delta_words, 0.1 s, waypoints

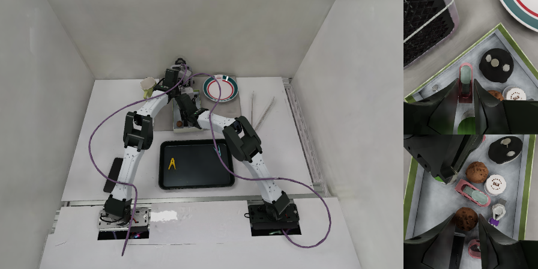R -66 930 670, -17 59 79, 97 -1 22, 30. L -83 926 781, 43 64 64, 83 -1 -56, 17. Camera 969, 1 87 50, 100 -1 0

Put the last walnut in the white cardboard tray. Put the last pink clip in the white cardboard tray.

R left 1 up 2 away 1 tipleft 1 open 9 L right 1 up 1 tipaway 0 open 9
